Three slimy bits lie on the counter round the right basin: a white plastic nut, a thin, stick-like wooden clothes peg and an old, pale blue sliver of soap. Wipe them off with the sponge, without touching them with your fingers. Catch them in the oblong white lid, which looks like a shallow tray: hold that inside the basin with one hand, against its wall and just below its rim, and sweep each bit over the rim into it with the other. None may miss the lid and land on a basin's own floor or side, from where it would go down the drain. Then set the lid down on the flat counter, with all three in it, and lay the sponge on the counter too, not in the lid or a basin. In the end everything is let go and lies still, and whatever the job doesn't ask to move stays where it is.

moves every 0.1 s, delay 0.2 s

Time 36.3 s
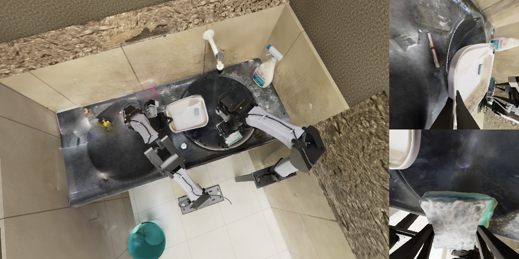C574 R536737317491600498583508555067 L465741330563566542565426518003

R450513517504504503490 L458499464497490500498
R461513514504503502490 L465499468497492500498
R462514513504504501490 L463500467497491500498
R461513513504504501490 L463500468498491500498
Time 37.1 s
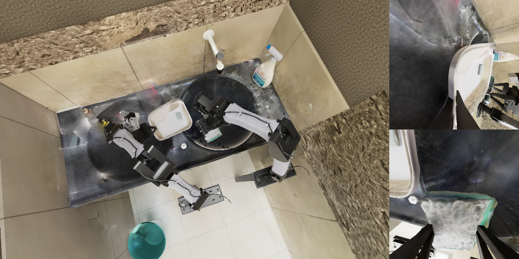C574 R512739321487599500585511552067 L446741318552566553560427532003

R462517510502503496490 L458508464497490499498
R473518507502503496490 L466512467497492498498
R477521504501503495490 L466516465496491497498
R476522505502503495490 L467520465496491496498
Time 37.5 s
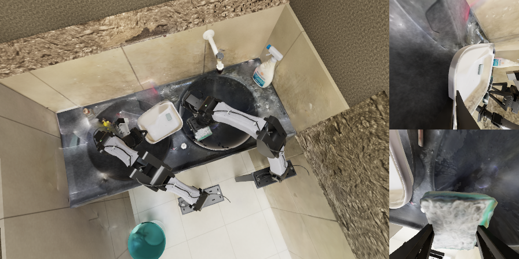C574 R501740323486599501586512550067 L435738313545567560559428536003

R465523508503502496490 L461522462496490496498
R475523505502501496490 L468520466496492496498
R479526502502501495490 L468520464496491495498
R480528501502501495490 L469519463496490494498
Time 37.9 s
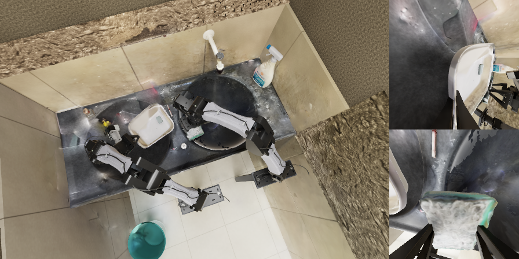C574 R491741324485599501586512549067 L425740307538567564556428542003

R473531501502501496490 L464520461496488494498
R481529500502501495490 L472520464496490493498
R483529500503500496490 L474520465496491493498
R484527502503500497490 L478519469496492494498
